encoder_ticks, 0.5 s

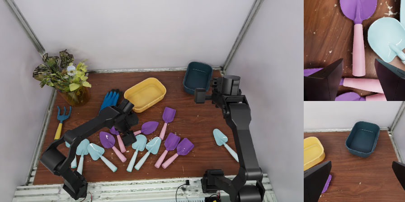R joints -1 70 77 -45 0 1, 352 -311 305, 79 -1 -62, -2 -100 -1, 86. L joints -37 98 68 -48 7 29, 266 82 76, 10 -23 -97, -91 -40 0, 43. Camera -111 -21 967, 53 -3 -84, -3 -100 1
2040,2843,2923,1532,2047,2057,86,1630,3159,2819,1506,2127,2373,43

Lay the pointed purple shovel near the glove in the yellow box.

2040,2843,2923,1532,2047,2057,86,1626,3180,2783,1562,2128,2363,44
